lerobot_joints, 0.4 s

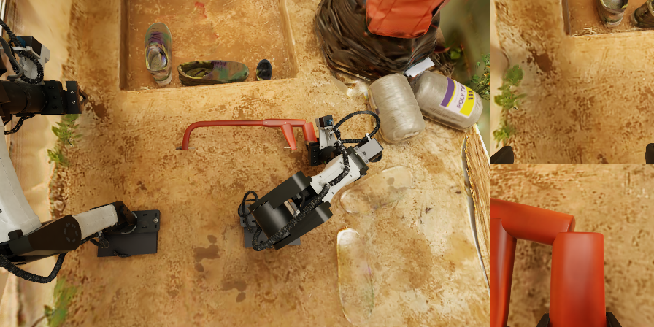R joints -60 75 40 -41 -43 -65, 216 -373 96, 67 20 -71, 21 -98 -7, 36. L joints 13 77 98 -83 7 12, 279 273 312, 48 -1 -88, -2 -100 0, 94. Camera -36 -118 853, 25 -4 -97, -6 -100 3
{"right_j1.pos": -59.6, "right_j2.pos": 74.8, "right_j3.pos": 39.7, "right_j4.pos": -41.2, "right_j5.pos": -42.7, "right_j6.pos": -64.5, "right_grip.pos": 39, "left_j1.pos": 12.7, "left_j2.pos": 77.1, "left_j3.pos": 97.7, "left_j4.pos": -82.9, "left_j5.pos": 6.7, "left_j6.pos": 12.4, "left_grip.pos": 100}

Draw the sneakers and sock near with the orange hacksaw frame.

{"right_j1.pos": -57.8, "right_j2.pos": 79.2, "right_j3.pos": 33.3, "right_j4.pos": -33.5, "right_j5.pos": -36.1, "right_j6.pos": -59.4, "right_grip.pos": 0, "left_j1.pos": 12.7, "left_j2.pos": 77.1, "left_j3.pos": 97.7, "left_j4.pos": -82.9, "left_j5.pos": 6.7, "left_j6.pos": 12.4, "left_grip.pos": 100}
